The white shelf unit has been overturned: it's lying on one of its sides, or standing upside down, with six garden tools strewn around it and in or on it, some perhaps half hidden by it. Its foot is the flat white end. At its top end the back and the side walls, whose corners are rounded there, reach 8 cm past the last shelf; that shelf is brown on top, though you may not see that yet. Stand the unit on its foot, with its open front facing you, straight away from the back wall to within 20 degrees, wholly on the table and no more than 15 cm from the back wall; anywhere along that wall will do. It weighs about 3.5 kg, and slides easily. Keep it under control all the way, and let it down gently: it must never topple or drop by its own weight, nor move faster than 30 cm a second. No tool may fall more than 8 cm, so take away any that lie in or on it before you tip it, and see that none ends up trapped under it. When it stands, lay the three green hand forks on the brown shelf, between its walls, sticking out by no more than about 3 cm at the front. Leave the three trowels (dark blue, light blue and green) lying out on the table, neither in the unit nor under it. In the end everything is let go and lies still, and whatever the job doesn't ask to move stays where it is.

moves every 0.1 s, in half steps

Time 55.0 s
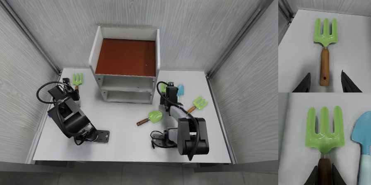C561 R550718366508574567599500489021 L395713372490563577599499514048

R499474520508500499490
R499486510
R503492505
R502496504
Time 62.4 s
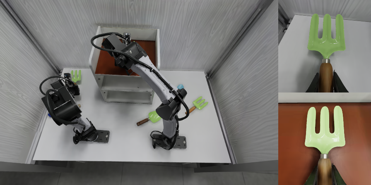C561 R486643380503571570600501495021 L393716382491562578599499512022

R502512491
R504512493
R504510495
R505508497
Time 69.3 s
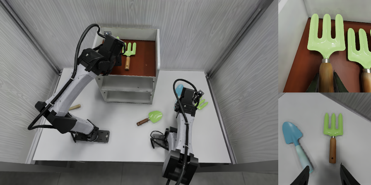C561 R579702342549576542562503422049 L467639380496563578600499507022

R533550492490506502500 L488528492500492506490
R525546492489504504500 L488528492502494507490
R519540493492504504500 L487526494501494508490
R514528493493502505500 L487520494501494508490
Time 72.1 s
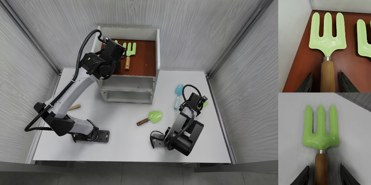C561 R593723344550579535557500418049 L465643377491564576599503509044

R506526505497494503500 L507418480
R500514500 L510406482508500494500
R497504500 L511434493507498495500
R497504500 L502440488511504496506
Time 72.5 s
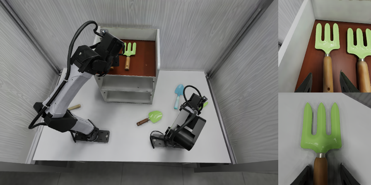C561 R594725345549579536559500419049 L465631373493563578600501508045

R497504500 L494440479513510498506
R497504500 L488430471514514499500
R497504500 L467428459515516497500
R497504500 L452436451515518497500
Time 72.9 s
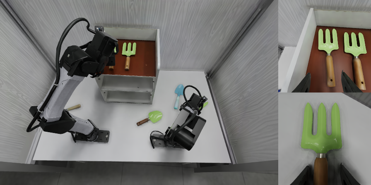C561 R594725345549579536559500419049 L462622368498558582600500503049

R496504499 L445446448511518499500
R497504497 L464464465506516500500
R498504499497500500460 L468486467502514501500
R498504499497500500460 L462504465497512500500
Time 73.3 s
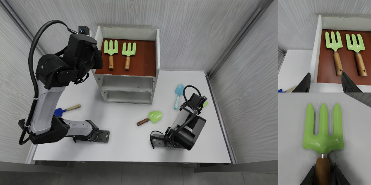C561 R594725346548579537560501420025 L453616361502553585600498499049

R500504494497502500471 L449516454497512500500
R501502493496502499479 L467512464497512500500
R501502493496502499479 L475524468496512502500
R502502494497502497479 L474542472493510502500
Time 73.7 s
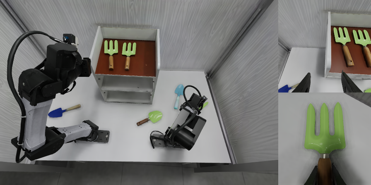C561 R594725346548579537560501420021 L442618353502553585600497500049

R502502494 L465554470490506502500
R502502494 L483532477496510499500
R502488494 L492532485497512500500
R502478494 L495540496496510502500
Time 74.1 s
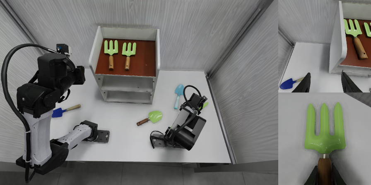C561 R594725345548580535559500419021 L435625348498555583600498504049

R503468497 L493546496495508503500
R505462507 L495536496497508503500
R508460515508500496490 L498528499499508502500
R510460522510500495490 L504516501499510502500
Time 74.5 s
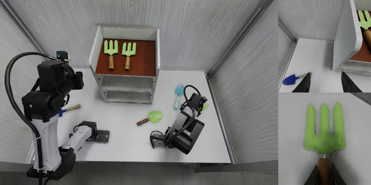C561 R593724342547582531558497419021 L431632346495557582600500507049

R512458523511500496490 L507514504500510500500
R512454526512500495490 L506512505500508500500
R512450526514500493490 L503512505500506500500
R515446529515500492490 L503510505
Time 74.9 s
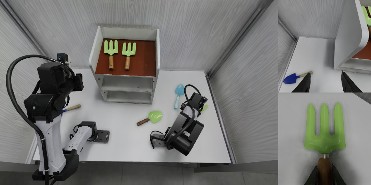C561 R592724340546584529558496419021 L430635346494558581600500507049

R515442531518500491490 L502512507
R517438536518500491490 L502512504502506501500
R519440537519500490490 L508506506502508501500
R522442539520500488490 L510500506503508500500
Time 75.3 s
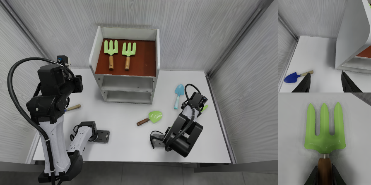C561 R592722340546585528558495419021 L429637345493558581600501508049

R519448537519500490490 L509496508501506498500
R519450537519500490490 L508496509501506498500
R519450537519500490490 L506496508501506498500
R519450537519500490490 L509496508501506498500
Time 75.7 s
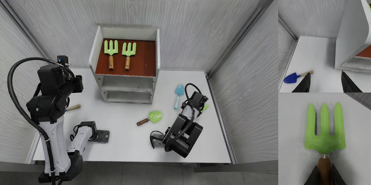C561 R593720341547583530558496419021 L429637346494558581600501507049

R514458530516498493490 L509496508501506498500
R509474521511498496490 L505498507
R502488513507498498490 L503500505
R499496507 L502500504
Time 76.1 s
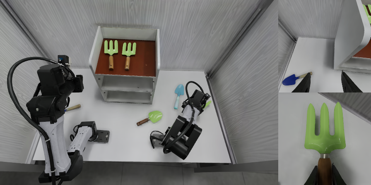C561 R594716344550580534558498419021 L430636346496557582600500505049

R497500503 L500500503
L497500503
hold
hold
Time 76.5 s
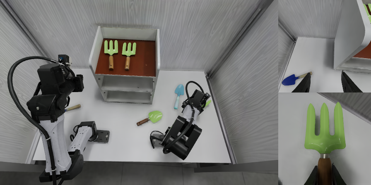C561 R594716345549580535559500419021 L430637346496558581600500505049

hold
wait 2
R486478504500496500490
R474452509502490501490
R458412522504484498490
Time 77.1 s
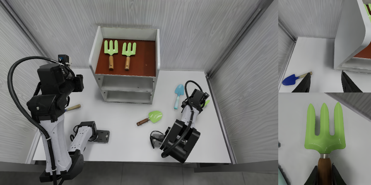C561 R591712344546581536562499421021 L430637346496558581600500505049

R453382536511480496490
R446370538512478495490
R446370533512478495490
R444372529512480495490
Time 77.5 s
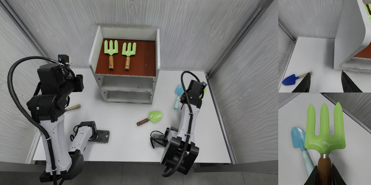C561 R581692350541578547573502432021 L430637346496558581600500505049

R447372526512480495490
R447372523511480496490
R445374521511480496490
R445376521511480496490
